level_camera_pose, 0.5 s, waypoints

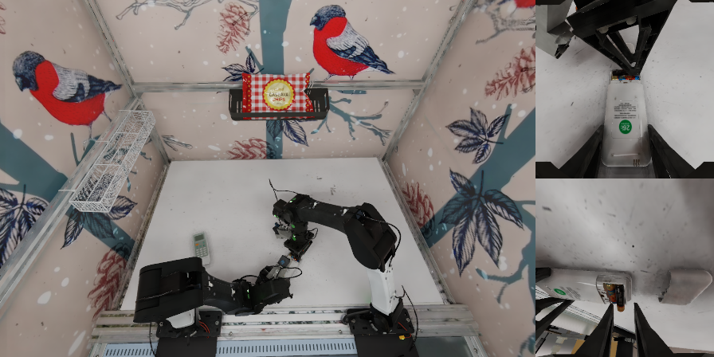R 117 845 333, 9 95 -29, 66 16 73, 25. L 47 859 263, 47 65 60, 79 1 -62, 54. Camera 875, 0 77 64, 100 0 0
R529711333509595471566516573025 L512715316547565560579501438054

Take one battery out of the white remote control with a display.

R529712333504596472562520576024 L511715316546564561579501439040
